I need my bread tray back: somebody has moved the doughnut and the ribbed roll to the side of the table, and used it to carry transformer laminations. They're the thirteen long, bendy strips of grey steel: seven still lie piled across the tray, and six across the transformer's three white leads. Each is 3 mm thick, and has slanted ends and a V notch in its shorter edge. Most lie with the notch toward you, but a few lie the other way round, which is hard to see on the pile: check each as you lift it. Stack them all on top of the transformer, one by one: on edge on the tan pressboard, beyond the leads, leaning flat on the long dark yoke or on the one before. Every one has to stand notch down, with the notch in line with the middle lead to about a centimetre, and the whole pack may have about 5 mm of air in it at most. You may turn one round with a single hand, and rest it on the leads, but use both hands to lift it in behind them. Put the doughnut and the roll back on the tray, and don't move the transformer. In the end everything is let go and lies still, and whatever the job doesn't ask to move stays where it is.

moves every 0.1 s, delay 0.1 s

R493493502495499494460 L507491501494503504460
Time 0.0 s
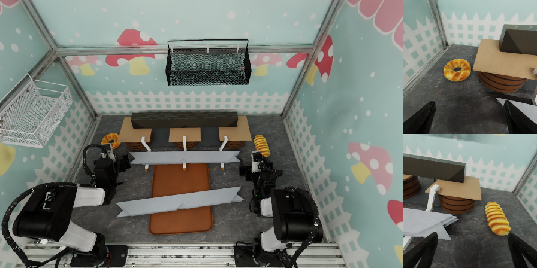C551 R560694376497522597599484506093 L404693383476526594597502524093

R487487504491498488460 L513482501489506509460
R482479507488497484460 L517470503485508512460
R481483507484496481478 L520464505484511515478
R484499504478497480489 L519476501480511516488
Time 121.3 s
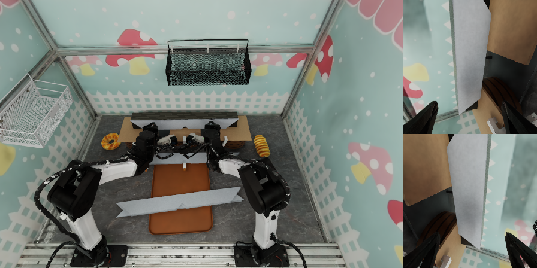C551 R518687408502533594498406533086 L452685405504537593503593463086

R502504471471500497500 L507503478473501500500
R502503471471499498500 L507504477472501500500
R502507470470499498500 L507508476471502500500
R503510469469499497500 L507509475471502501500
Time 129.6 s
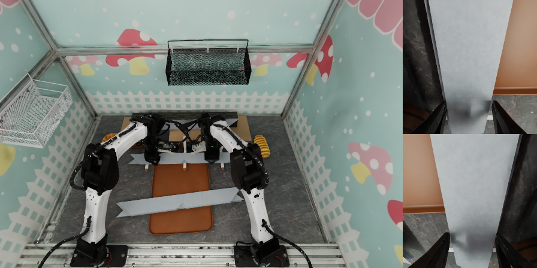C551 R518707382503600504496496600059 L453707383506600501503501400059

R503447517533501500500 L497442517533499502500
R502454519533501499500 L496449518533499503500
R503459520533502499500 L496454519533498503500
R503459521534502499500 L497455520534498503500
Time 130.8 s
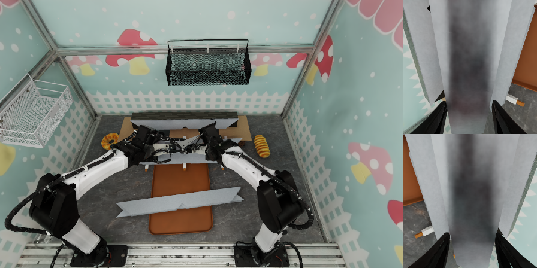C551 R519686386501571570496430571059 L454685385506573568504568427059

R501452526539503500500 L497448527539498503500
R501452526540503501500 L497448527540498503500
R502451528540502501500 L498448529540498503500
R502450530541502501500 L498447531541498503500
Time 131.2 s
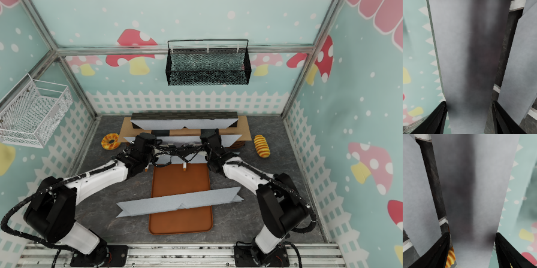C551 R518685391501551586496414551059 L453683389506554584503584446059

R502455540536503500500 L498452541536497503500
R500465548529502500500 L498462549530497502500
R499471546523501500500 L500468547523499502500
R498473546520500500500 L500470548520499501500
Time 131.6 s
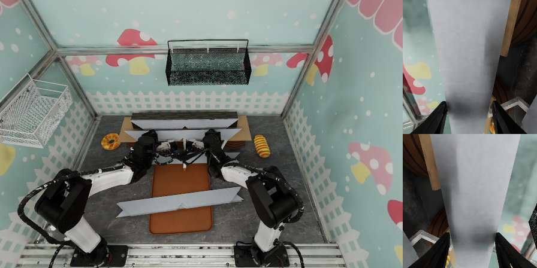C551 R518685401502532595497405532059 L453682399505534594502594466059

R498474546518501500500 L500471548518500502500
R498480545516501500500 L501478548516500501500
R499479532514500500500 L501477535514500501500
R500483524513500500500 L502481526513500501500
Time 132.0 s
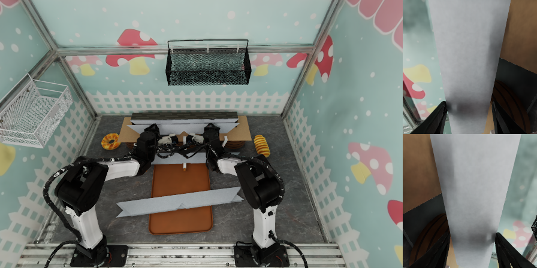C551 R518688413502526597497403526059 L453686411504529596502596471059

R500483519513500500500 L502481521513500501500
R499486520512500500500 L501484522512499501500
R499487519511500500500 L500485521512499501500
R499483517511501500500 L500481520512499501500
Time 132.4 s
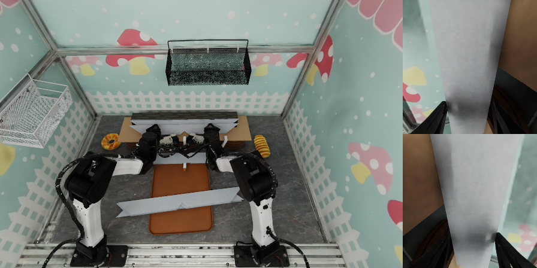C551 R518693418502524597497403524059 L453691415504527596502596473059

R500486514510501499500 L501484517510499501500
R501489512509501499500 L501487515508499501500
R501489510507501499500 L501488513507500501500
R501492510506501499500 L501490512506500501500
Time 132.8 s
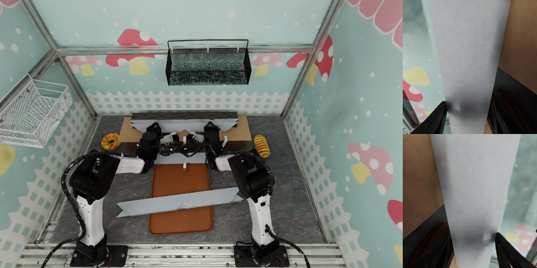C551 R518693420502520598498402520059 L453691418504523597502597477059

R501494510506501499500 L501493512506500500500
R501497510505501499500 L501495513505500500500
R501498509505501499500 L501496512504500500500
R501498507504501499500 L501496510504500500500
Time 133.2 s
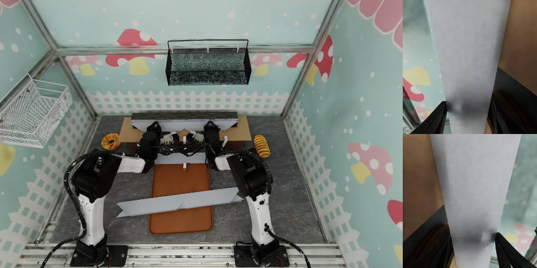C551 R518693422502518598498402518059 L453691419504520598502598480059

R501498506503500499500 L501496508503500500500
R501498505 L501497508
R501498505 L501496507
R501498505 L501496507
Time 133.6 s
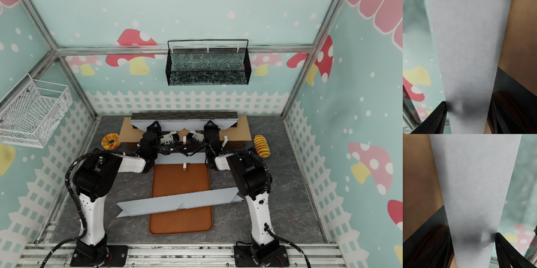C551 R518693423502517599498401517059 L453691420503519598502598481059

R501498504 L501497506
R501498503 L501497504
R500498502 L501497502
R500498501 L500497501
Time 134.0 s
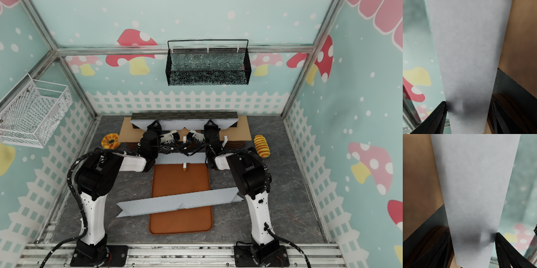C551 R518693424502516599498401516059 L453691421503518598501598482059

L500497501
L500497501
L500497500
L500497500
L500497500
L500497500
L500497500
L500497500
L500497500
L501497500
L500497500
L500497500
L500498500
L500498500
L500498500
L500498500
R500499500500500500528 L500498500501500500528
R500500500500500500528 L500498500500500500528
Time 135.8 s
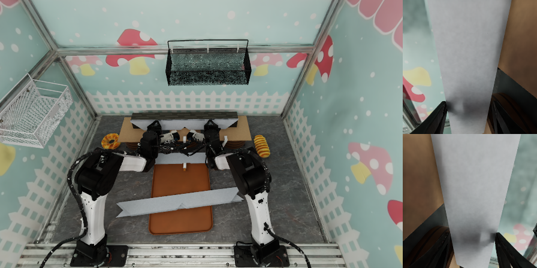C551 R518693424502515599495401515064 L453691421504518598501598482065

R500499500500501504517 L500498500501500499517
R500497500501501507500 L500498500
R500497500501501508500 L500497500
R500497500501501507500 L500497500
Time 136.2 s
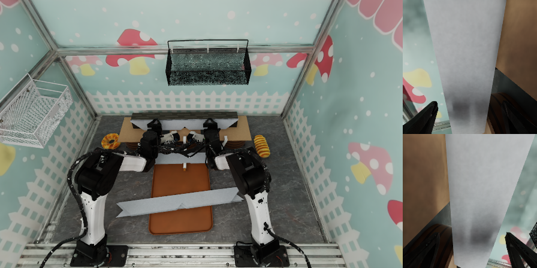C551 R518693424502515599490402516087 L453691421504519598499598481087

R500497500501501507500 L500497500
R500497500501501505500 L500497500
R500498496501501504500 L500497496
R500498491 L500498491
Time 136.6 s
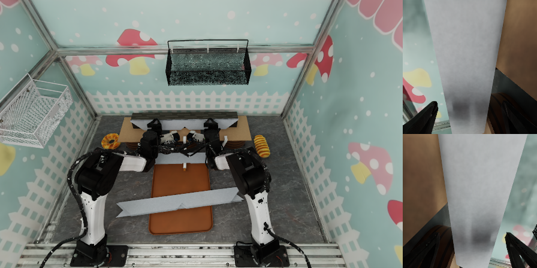C551 R518693424502516599495401516087 L453691421504519598500598481087

R501497482500500501500 L500497482500499499500
R502492476499501500500 L498496474498499500500
R500477467495500500500 L500485464492499499500
R499463462490501501500 L501472459488499498500
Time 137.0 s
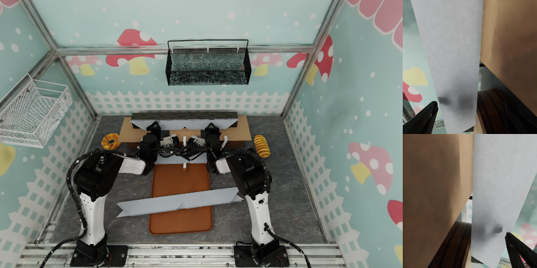C551 R519699418502521598495402521087 L452694417504522597500598478087

R500465469491501501500 L501473466489499498500
R502477472486502500500 L498487467483498500500
R505498470479502497500 L496510466476498502500
R505510469472502495500 L496522465469499504500
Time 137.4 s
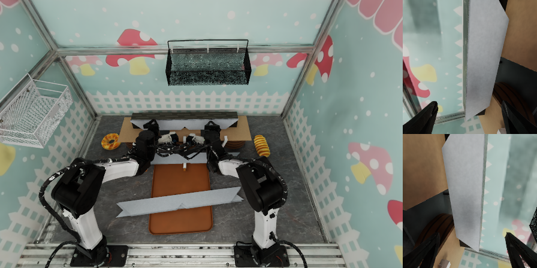C551 R518687409501528596499404528087 L454681408506528596504596471087

R502505470472501496500 L498515468470499503500
R500498474474501498500 L499508472471499501500
R499500474473500498500 L499509471471499501500
R499504473472499498500 L499513470469500501500
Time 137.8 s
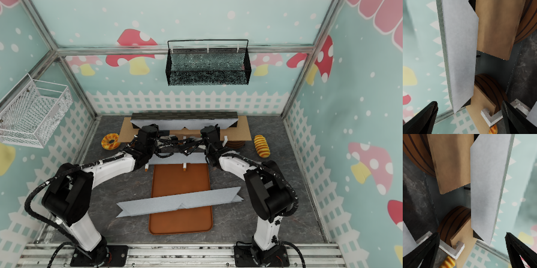C551 R518689402503551586498414551087 L454684402504552586504586448087

R499506472471499497500 L499514468468501501500
R501508472470499497500 L499515469468501501500
R502512472469499497500 L497520469467501502500
R504519471467498496500 L496528468466501503500
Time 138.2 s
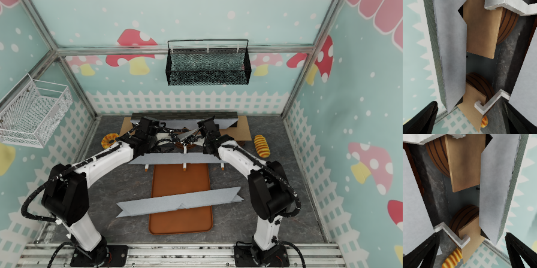C551 R516686398502569573499427569087 L456681398506569572505572431087

R505522469466498495500 L493533467464500504500
R508521469466499495500 L491531466464500504500
R510518470467499496500 L491526467465500504500
R510514472475499496500 L491522469472500503500
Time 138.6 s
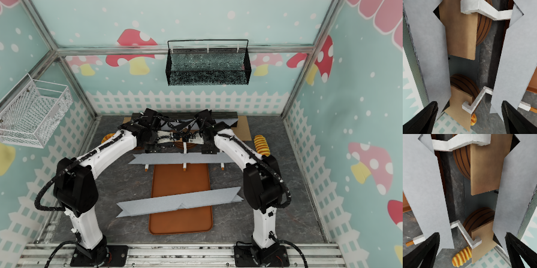C551 R515688394502585553498447585087 L457684395507585552505552415087

R510514472476499496500 L491521469473501503500
R508513472475498496500 L491521469473501503500
R507510477477498497500 L493518474475501503500
R508511476476499497500 L492519473474501503500
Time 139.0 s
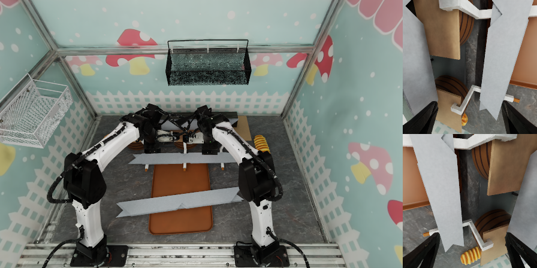C551 R515691391503593537497464593087 L456686392507593536505535407087

R510511472474499497500 L492519470472501503500
R508510474476498497500 L492518471474501503500
R509508475481498497500 L492515472479501503500
R509505475485498497500 L491513472483501504500
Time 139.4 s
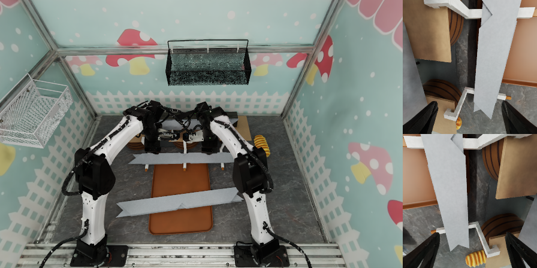C551 R515692389503598522498478598087 L456689391508597521505521402087

R508502478488498497500 L492509476487501503500
R507501483491498498500 L494508480489501503500
R507502485492498498500 L494508482490501503500
R507503486493498498500 L494508483491501503500
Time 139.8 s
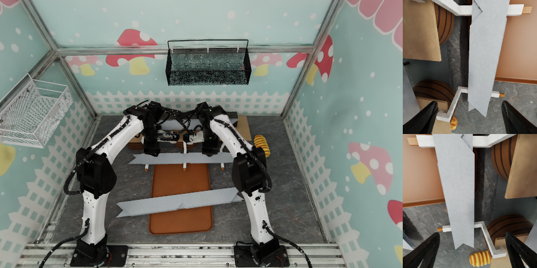C551 R516693387503599516498484599087 L456690389507599516505515401087

R505502489495498498500 L494508485492501503500
R503502493496498498500 L496506488493501502500
R502501496 L497504492495501501500
L498503496
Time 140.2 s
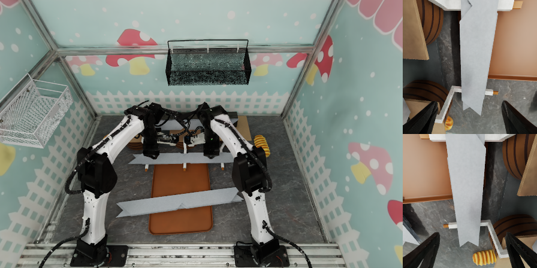C551 R517693384504599511497489599087 L455691385505599509504509401087

hold
R499499501 L500498501
R499499502 L500498501
R499499502 L501498501
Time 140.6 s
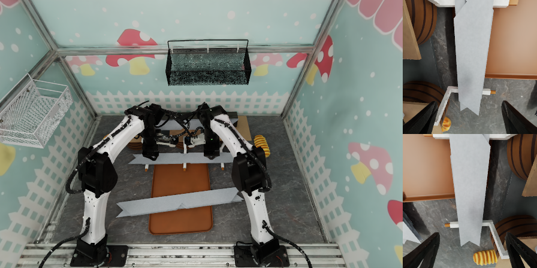C551 R518693383505599510496490599087 L454692384505600507504507400087

R499499502 L500498501
hold
hold
L500498501
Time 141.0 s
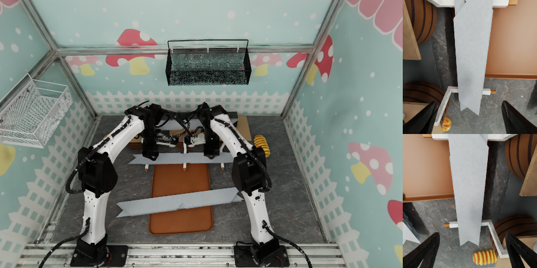C551 R517693384505599510496490599087 L454692384505600507504507400087

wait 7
R489503501503500500491 L486498498501500500491
R478506501506500500491 L471498494502500500491
R470509501508500500495 L458498490502500500495
R474509499506500500500 L467493492503501500500
R479513500500501500500 L471491495505502499500
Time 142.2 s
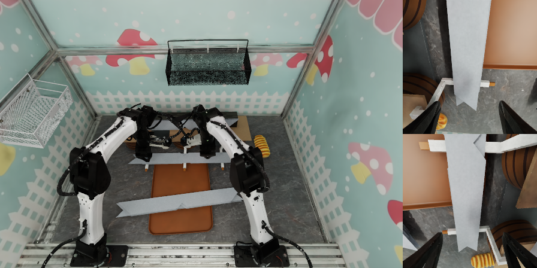C551 R512695384504599515494486599078 L445693382504600506506506400078

R485518502495503499500 L470494494504503500500
R485525502491503498500 L463498489503503500500
R490521496491502498500 L471498493502503500500
R496517491490502499500 L469497493503502500500
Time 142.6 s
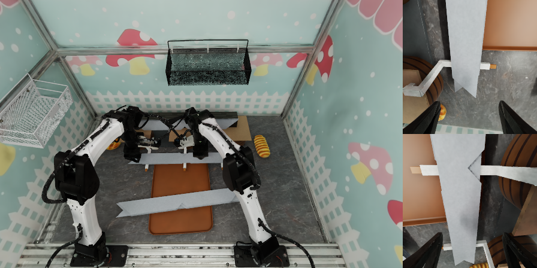C551 R505701387504599513495487599078 L434692380504600509505508400078

R498513489490501500500 L469497493503503500500
R498514493490501500500 L463499488502503500500
R499513493492501500500 L471497491502503500500
R501514491493501500500 L470497491502503500500
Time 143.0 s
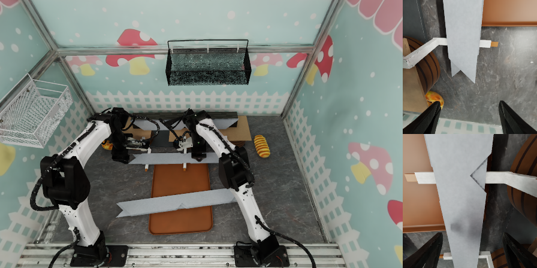C551 R503706387505600506495494600078 L422691379504599510506510401078

R502511490495500500500 L470499490502504500500
R502511491496500500500 L466500488502504499500
R501508494 L471500490502503500500
R500502496 L476499492502503500500
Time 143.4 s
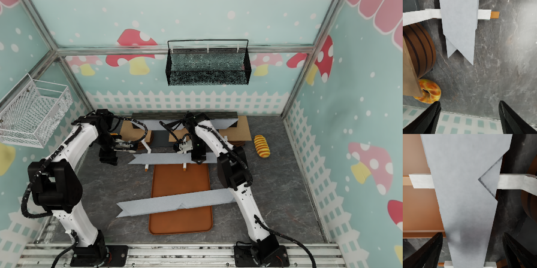C551 R504710385506600502495499600078 L411690376505599512506512401078

R500498497 L483500493501504500500
R500498495 L485501492501504499500
R501498495 L486500492501503499500
R501498495 L487500492
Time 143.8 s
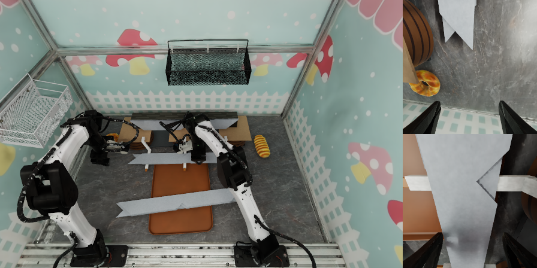C551 R504711385505600502495498600078 L403690375505599513504513401078

R501497496 L492500493
R500495497 L494501494
R500494498 L495501493
R500493500 L494501493
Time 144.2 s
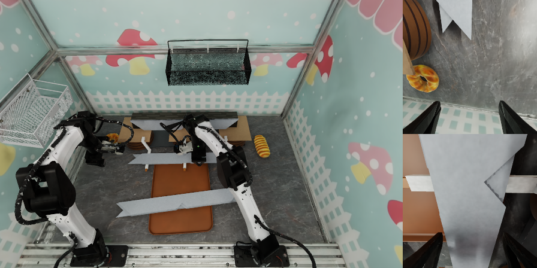C551 R504712384506600500495501600078 L399690374505599514503514401078

R499492501 L494501493
R499493501 L496501494
R500495501 L500501494
R500498501 L502501495
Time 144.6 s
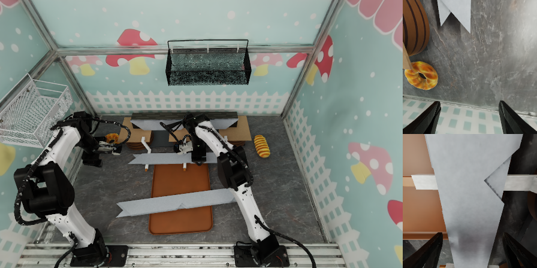C551 R504711384505600501495500600078 L397690374505599514503514401078

L503501495
L503501495
L503501495
L502500496
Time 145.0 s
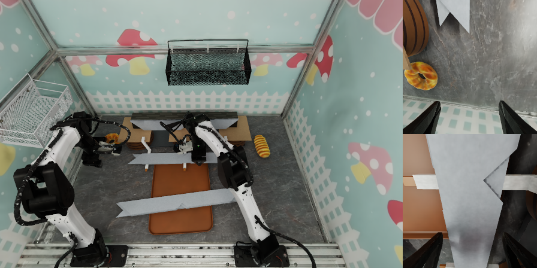C551 R504711384505600501495499600078 L397690373505599514502514401078

L502500498
hold
hold
hold
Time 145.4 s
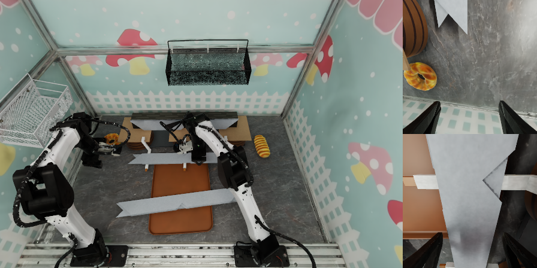C551 R504710384505600501495499600078 L397690373506599514502514401078

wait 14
R497501499
R494501499
R492502498
R491505497
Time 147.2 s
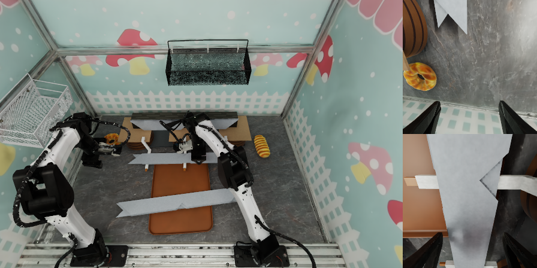C551 R503709385504600502495498600078 L397690373506599514502514401078

R491509495498501498500
R489511494497501498500
R490510493497500498500
R494509494498500498500
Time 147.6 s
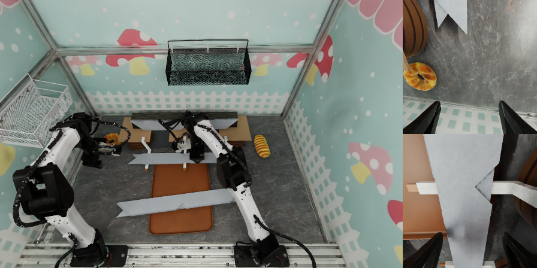C551 R501708385503600503496497600078 L397690373506599514502514401078

R497508494
R498508495
R498508495
R498508495
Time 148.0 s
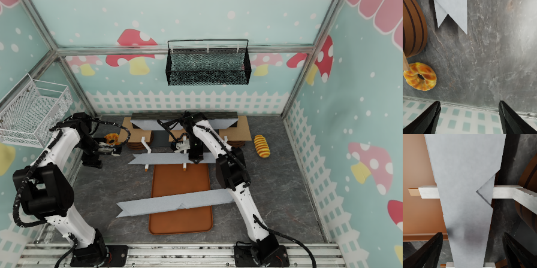C551 R500709385504600503496497600078 L397690373506599514502514401078

R499508496
R500508497
R501507498
R502505500
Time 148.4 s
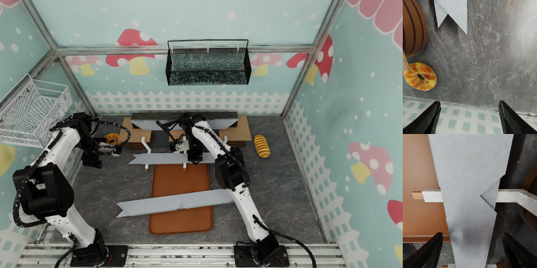C551 R500709384504600502496499600078 L397690373506599514502514401078

R501503501
hold
R500499502
R499498501
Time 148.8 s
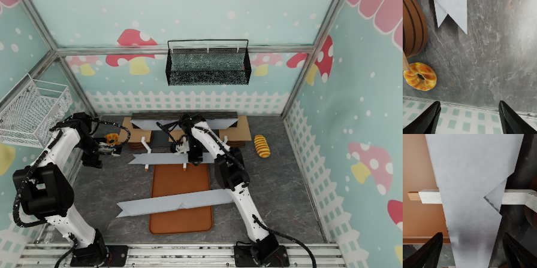C551 R500711384505600501496500600078 L397690373506599514502514401078

R499498501
R499498501
R499498501
R499498501
R499498501
R499498501
R499498501
R500498501
R500498501
R499498501
R500498501
R500498501
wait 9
R500499500
hold
hold
hold
hold
R500498500
R500498500
hold
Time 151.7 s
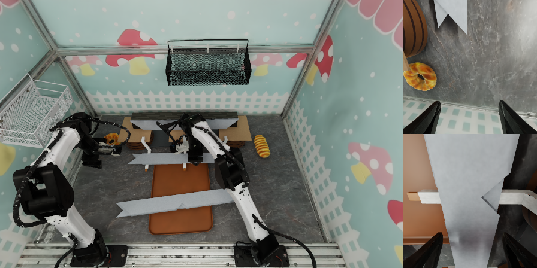C551 R500710384505600501496499600078 L397690373506599514502514401078

hold
hold
hold
R501500499499500500476
R500500499499500500476
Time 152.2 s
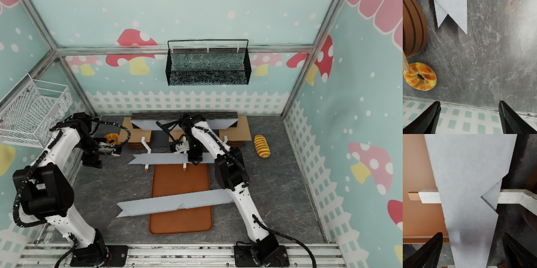C551 R500710384505600501496499600072 L397690373506599514502514401078

R500500499499500500488
R499501500500500500495
R500503500499500500495
R500503500499500500495
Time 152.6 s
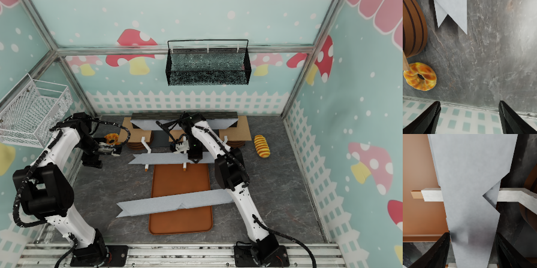C551 R500709384505600501496499600059 L397690373506599514502514401078

R500503500499500500505
R499504499
R500504499
R500503499
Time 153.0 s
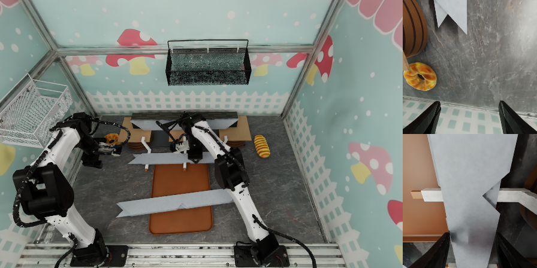C551 R500710384505600501496499600059 L397690373506599514502514401078

R500502500
R499502499
R499502499
hold
hold
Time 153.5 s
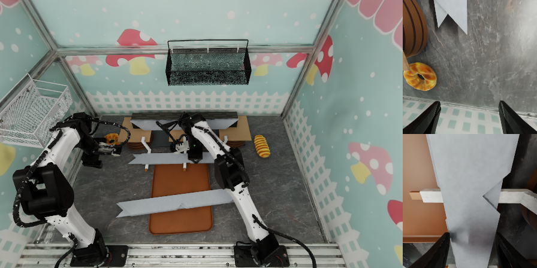C551 R500710384505600501496499600059 L397690373506599514502514401078

hold
R500501500500500500514
hold
hold
R500501500500500500491
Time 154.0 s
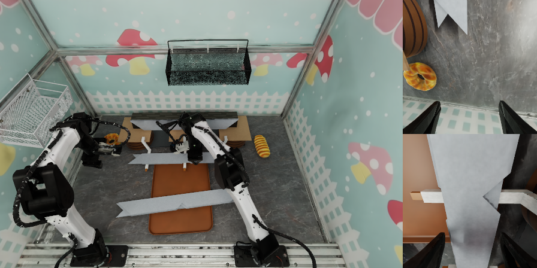C551 R500710384505600501496500600072 L397690373506599514502514401078

R500501500500500500491
R500502500500500500495
hold
hold
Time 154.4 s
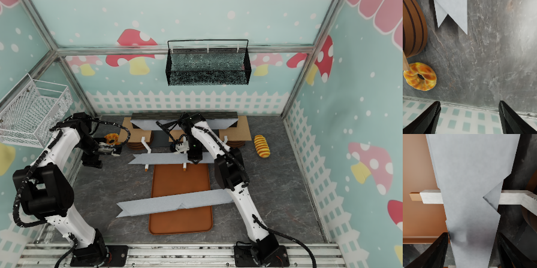C551 R500710384505600500496500600064 L397690373506599514502514401078

hold
hold
hold
hold
hold
hold
hold
hold
R500498500
R500498500
R500498500
R500498500
R500498500
R501498500
R501498500
R500498500
R500498500
R500498500
R500498500
R500498500
R500498500
R500498500
R500498500
R500498500
R500498500
R500498500
R500498500
R500498500
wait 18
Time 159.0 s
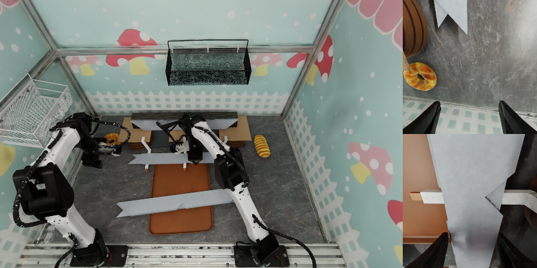C551 R500711383505600500496500600063 L397690373506599514502514401078

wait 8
R500499501
hold
hold
hold
hold
hold
R500500500500500500490
R500500500500500500490
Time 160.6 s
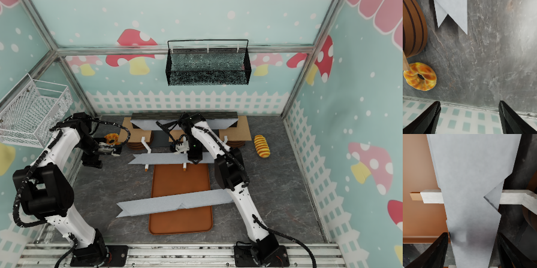C551 R500710384505600500496500600059 L397690373506599514502514401078

R500500500500500500495
R500500500500500500495
R500500500500500500495
R500500500500500500505
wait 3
R501478499505500500500
R502456499510500500500
R509439493512500500500
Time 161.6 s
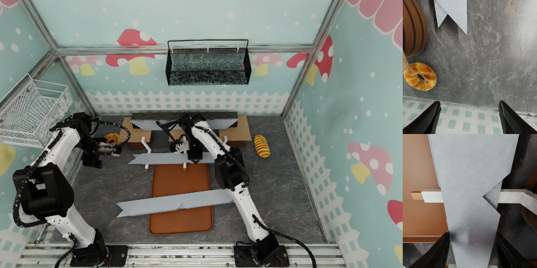C551 R500708384504600502496498600059 L397690373506599514502514401078

R515434485512500499500
R523442475510502498500
R527452472510503497500
R527465473511509498500
